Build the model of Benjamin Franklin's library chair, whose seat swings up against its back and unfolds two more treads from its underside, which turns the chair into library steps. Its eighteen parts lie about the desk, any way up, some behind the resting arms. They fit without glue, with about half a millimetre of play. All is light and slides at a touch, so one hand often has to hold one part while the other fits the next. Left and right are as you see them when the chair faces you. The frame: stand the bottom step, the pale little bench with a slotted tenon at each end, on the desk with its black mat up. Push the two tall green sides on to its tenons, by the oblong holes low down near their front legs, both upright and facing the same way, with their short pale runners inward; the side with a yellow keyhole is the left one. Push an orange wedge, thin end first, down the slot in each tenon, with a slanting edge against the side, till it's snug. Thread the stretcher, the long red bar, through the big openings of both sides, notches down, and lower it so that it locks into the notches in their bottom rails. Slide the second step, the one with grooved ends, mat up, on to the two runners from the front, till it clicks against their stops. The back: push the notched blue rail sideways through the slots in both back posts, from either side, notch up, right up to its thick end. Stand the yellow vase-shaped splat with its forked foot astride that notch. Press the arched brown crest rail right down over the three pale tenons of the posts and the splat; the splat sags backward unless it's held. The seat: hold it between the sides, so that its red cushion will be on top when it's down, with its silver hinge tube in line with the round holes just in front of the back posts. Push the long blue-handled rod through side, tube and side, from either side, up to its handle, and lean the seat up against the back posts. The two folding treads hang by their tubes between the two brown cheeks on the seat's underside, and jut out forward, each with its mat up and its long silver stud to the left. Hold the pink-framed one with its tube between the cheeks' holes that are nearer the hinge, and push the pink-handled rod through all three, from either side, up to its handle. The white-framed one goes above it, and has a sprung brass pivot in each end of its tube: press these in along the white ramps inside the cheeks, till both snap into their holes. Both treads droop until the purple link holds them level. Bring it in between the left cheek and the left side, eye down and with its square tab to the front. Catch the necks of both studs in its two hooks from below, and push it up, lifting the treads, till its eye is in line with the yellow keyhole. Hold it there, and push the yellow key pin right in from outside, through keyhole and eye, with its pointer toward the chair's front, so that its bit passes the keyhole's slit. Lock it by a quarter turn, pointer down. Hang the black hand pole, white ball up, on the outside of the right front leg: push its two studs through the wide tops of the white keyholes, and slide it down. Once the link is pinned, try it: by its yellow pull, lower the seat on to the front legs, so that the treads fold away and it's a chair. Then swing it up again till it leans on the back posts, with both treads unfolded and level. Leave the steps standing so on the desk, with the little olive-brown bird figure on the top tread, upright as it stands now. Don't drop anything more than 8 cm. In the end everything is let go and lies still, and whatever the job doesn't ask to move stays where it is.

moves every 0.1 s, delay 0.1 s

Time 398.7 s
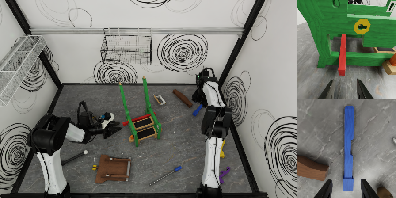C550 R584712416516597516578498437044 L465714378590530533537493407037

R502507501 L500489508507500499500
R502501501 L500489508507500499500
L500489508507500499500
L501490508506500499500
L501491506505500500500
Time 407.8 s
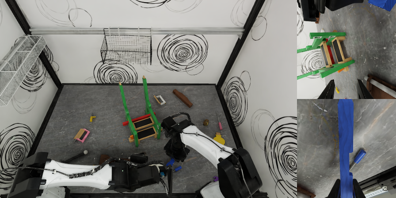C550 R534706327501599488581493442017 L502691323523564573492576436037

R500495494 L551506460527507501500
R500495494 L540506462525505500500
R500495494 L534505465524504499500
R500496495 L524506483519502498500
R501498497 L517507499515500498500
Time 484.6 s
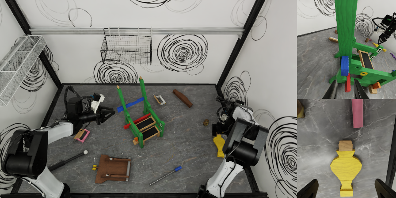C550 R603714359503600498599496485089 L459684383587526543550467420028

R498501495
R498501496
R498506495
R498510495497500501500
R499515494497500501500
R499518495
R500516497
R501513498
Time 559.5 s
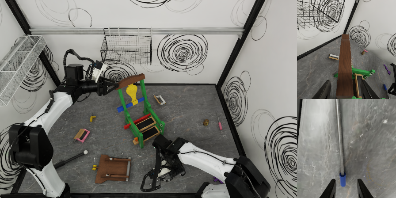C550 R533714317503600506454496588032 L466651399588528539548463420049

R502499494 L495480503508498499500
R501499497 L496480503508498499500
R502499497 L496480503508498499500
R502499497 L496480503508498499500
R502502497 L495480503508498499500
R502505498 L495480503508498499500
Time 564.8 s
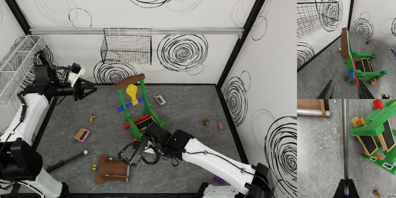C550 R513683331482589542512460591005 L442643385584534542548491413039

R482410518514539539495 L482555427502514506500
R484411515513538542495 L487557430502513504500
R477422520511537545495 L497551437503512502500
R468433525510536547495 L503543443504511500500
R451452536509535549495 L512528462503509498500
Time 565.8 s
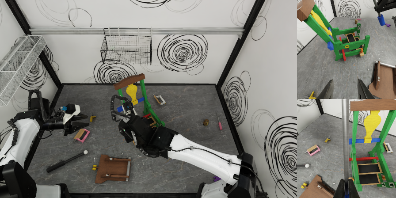C550 R480658349465555576591500542005 L437666356584542534533509406039

R446479529507526564495 L505506494493500494500
R452479525506524565495 L505507492493501495500
R461482520504522566495 L505507491493501495500
R467483516503521566495 L505507491493502495500
R476485511503519564495 L505507491493502495500
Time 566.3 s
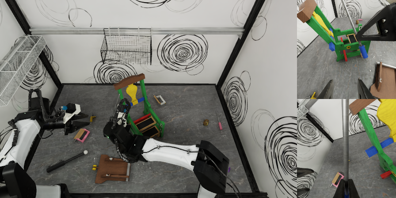C550 R459665359460532586583552519006 L437666357584541535534510406039

R482485507502517562495 L505507491493502495500
R490486503502514557495 L505507491493501495500
R495485501502512553495 L505507491493501495500
R500484499502510547495 L505506492493501495500
R502485498502508541495 L505505493494501495500
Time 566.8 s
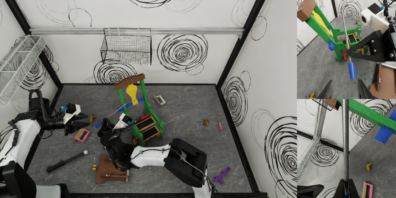C550 R452671361462512592546589507006 L437666357584542535534509406039

R504485497502507534495 L505505493494501495500
R504486497502506528495 L505505493494501495500
R504486497502505521495 L505505493494501495500
R503486497501504516495 L505505493494501495500
R503487497501503512495 L504503494495501496500
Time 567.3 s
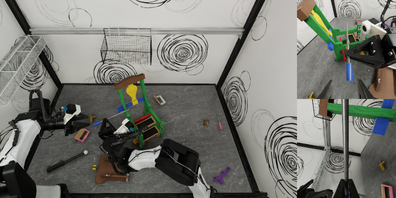C550 R452671361465502594521598505006 L437667356585541534534507406039

R503488497501503509495 L503502496496501497500
R502489497502502508495 L501501498498501498500
R502489497502502508495 L501502499
R502489497502502507495
R502490497502502507495 L500502500
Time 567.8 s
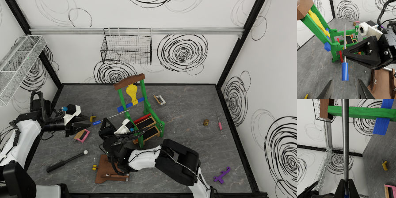C550 R453670361465501594518598505006 L438667355586540532533504406039

R502491497501502506495 L500502500
R502491497501502507495 L500502500
R502491497501502506495 L500502500
R502491497501502506495 L500502500
R502491497501502506495 L500502500
R502491497501502506495 L500502501
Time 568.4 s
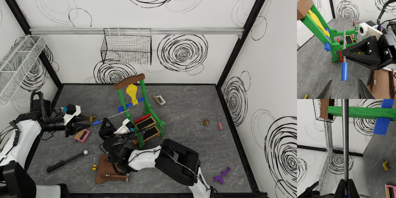C550 R453670361465501594517598505006 L438667355586539532533503406039

R502491497501502506495 L500502501
R502491497501502506495 L500502501
R502491497501502506495
R502491497502502505495
R501492498502501504495
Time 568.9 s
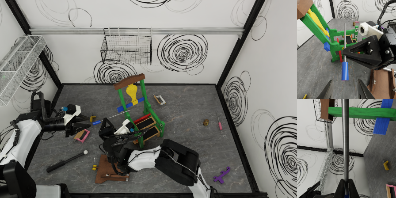C550 R453670361466500594515599505006 L438667355586539532533503406039

R501494500501501503495
R501497500
R501498500
R500498500
R500498500
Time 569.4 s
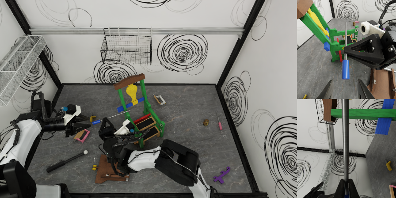C550 R453668361467499594513599506006 L438667355586539531533503406039

R500498500
R500498500 L502501501
R500498500 L504503502
R500498500 L506504503
L507505505
L508504506
L508503507
L507501507501497500500
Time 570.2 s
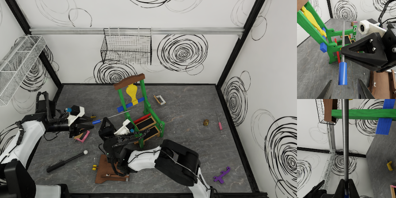C550 R453668361467498594512599506006 L442670355588539529531501405039

L506500508502497501500
L504498507502497502500
L503497507503497502500
L503498507503496503500
L501499506502496503500
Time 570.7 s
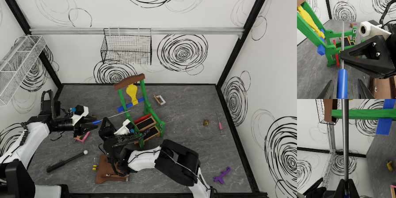C550 R453668361467498594512599506006 L445672356589537528530500405039

L501499506502496503500
L499498507503496503500
L499499506503497503500
L498498505503497504500
L497497505503497504500
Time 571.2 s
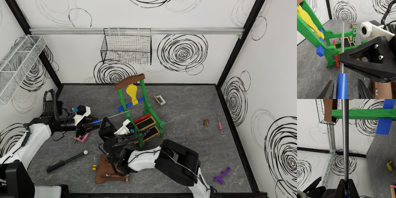C550 R453668361467498594512599506006 L447672357589537528530500405039

L496497504502497503500
L496497504502496503500
L496497504502496503500
L496497504502497503500
L496497504503497503500
L496497504503497504500
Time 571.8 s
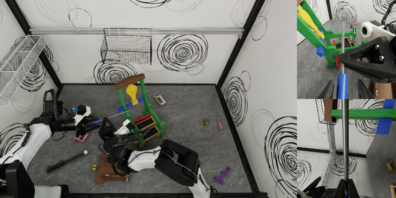C550 R453668361467498594512599506006 L447672357588537528531499405039

L497497503503497504500
L496497503503497504500
L496497504503497503500
L496497503503497503500
L496497503503497503500
L496497503503497503500
L497497503503497503500
L497497503503497503500
L497497503502498503500
L497498503501498503500
L497499503501498503500
L497499503501498502500
L497499503501498502500
L497498503501498502500
L498498503501498502500
L498498503501498502500
L498499503501498502500
L497498503501498502500
L497498503501498502500
L497498503501498502500
L497498503501498502500
L498498503501498502500
L498498503501498502500
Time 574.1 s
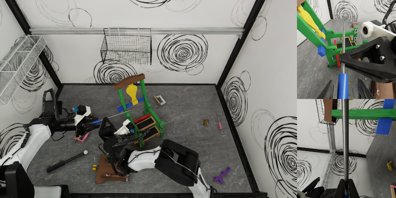C550 R453668361467498594512599506006 L447672357588538530532501405039

L498498502
L498498503
L498498502
L498497502
L498497502
L498497502
L498497502
L498497502
L498497502
L498497502
L499497502
L499498502
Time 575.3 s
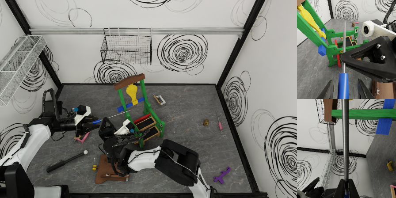C550 R453668361467498594512599506006 L447672357587538530532501405039

L499498502
L499498502
L499498502
L499498502
L498498502
L498498502
L499498502
L500498501501500501460
L499498501501500501460
L499498501501500501482
L500498500500500500487
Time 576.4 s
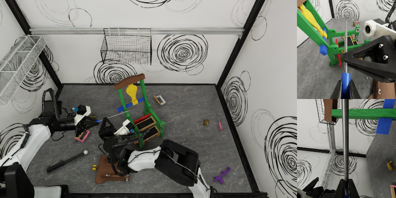C550 R453668360467498594512599506006 L446672358587539531533502406013

L500498500500500500487
L500498500500500500487
L500498500
L500498500
L500498500
L500498500
L500498500
L500498500
L500498500
L500498500
L500498500
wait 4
R502502501
R503503501
R504504501
R504505500
R504505499500500500514
R504505499500500500513
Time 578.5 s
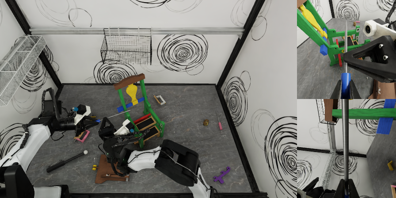C550 R453668360467498594511599506006 L446672358586539532533502406013

R503505499500500500511
R503506499
R503507500
R503507500
R505508493
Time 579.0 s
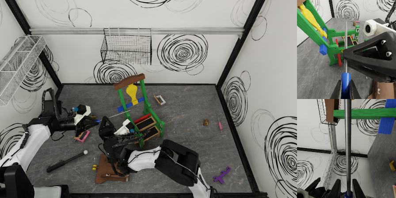C550 R453667360467497594510599507018 L446672358586539531533501406013

R507508487
R510508481
R511504477
R511498478
R511494483
